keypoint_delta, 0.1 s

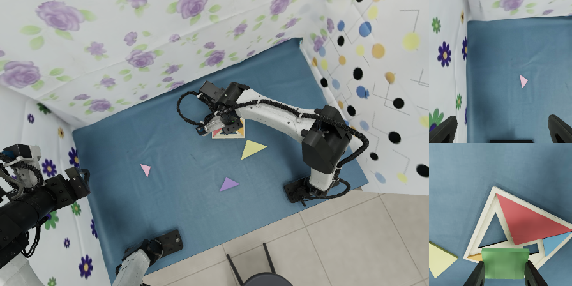R 45 742 215, 0 100 1, -43 -1 90, 40. L -356 495 3, -15 90 41, 93 -2 36, 94. Camera 807, 0 98 19, 100 0 0

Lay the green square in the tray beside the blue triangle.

R503505529511500508498501489 L500500500
